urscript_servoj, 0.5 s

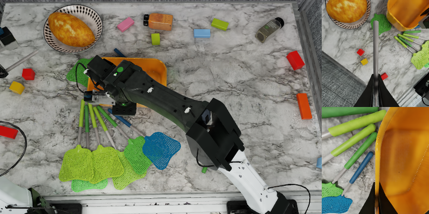R joints 51 139 124 -66 5 -37, 326 87 47, 16 5 -99, 99 -3 15, 4. L joints 24 108 105 -82 19 73, 362 402 194, 20 -26 -94, -77 -64 1, 8. Camera 6 -4 850, 36 -2 -93, -2 -100 2
servoj([0.8976, 2.4317, 2.1604, -1.1467, 0.0848, -0.6431]) # right
rq_move(243) # right
servoj([0.4126, 1.8906, 1.8389, -1.4324, 0.3255, 1.2751]) # left
rq_move(232) # left

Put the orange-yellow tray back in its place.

servoj([0.8852, 2.4295, 2.2326, -1.2305, 0.0664, -0.6552]) # right
rq_move(255) # right
rq_move(255) # left
